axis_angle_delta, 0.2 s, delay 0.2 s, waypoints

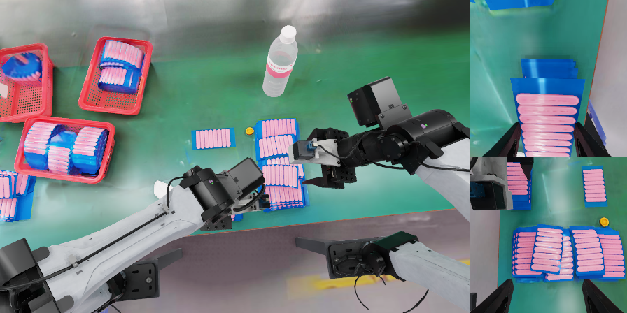R 214 -154 139, 2 57 -82, 100 -5 -1, 72. L 149 50 49, 0 1 -100, -100 4 0, 56. Camera 101 12 700, 25 -2 -97, -10 -100 0

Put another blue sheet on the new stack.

right position: 0.0 0.0 0.1; rotation: -0.52 0.67 0.52 0.3; gripper: 7.2
left position: -0.1 -0.1 -1.8; rotation: 0.62 0.07 0.78 0.9; gripper: 5.1
